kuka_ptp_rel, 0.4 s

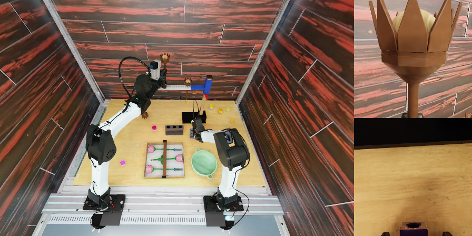R joints 18 110 57 -1 12 16, 436 -200 15, 61 -2 -79, -2 -100 1, 43. L joints -27 120 111 20 1 0, 568 12 422, 86 -46 20, -47 -88 0, 7. Camera -112 -47 859, 63 -2 -78, 0 -100 2

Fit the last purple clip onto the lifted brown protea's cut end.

R: PTP_REL {A1 0.05, A2 0.06, A3 0.05, A4 0.09, A5 0.13, A6 -0.03}
R: GRIP(44.7)
L: PTP_REL {A1 -0.04, A2 0.03, A3 -0.02, A4 0.00, A5 -0.14, A6 0.03}
L: GRIP(0.0)
